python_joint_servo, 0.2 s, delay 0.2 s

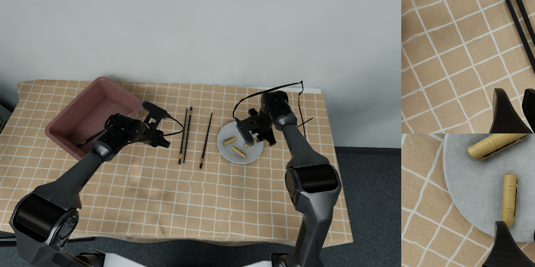R joints 7 125 -100 0 72 -107, 423 -241 54, -4 0 -100, 90 43 -3, 31. L joints -22 107 -81 -4 49 7, 396 109 106, 29 -18 -94, -49 -87 2, 21. Camera 66 -38 874, 41 0 -91, 0 -100 0
right.servo_j([0.119, 2.179, -1.742, 0.002, 1.259, -1.875])
right.gripper.move(0.031)
left.servo_j([-0.383, 1.866, -1.412, -0.073, 0.848, 0.118])
left.gripper.move(0.021)

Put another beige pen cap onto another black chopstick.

right.gripper.move(0.030)
left.servo_j([-0.689, 2.105, -1.642, 0.190, 0.864, -0.560])
left.gripper.move(0.022)
